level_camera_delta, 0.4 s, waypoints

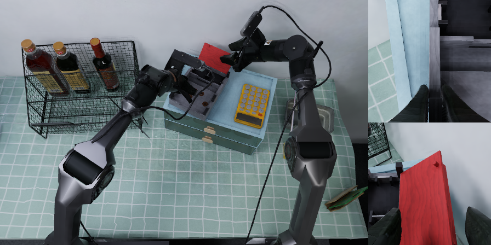R 146 674 557, -66 61 44, 54 -3 84, 49. L 0 732 486, 28 81 51, 87 0 -49, 8. Camera 937, 1 90 43, 100 -1 0

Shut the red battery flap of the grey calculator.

R500524501497500492501 L500500500500500500492
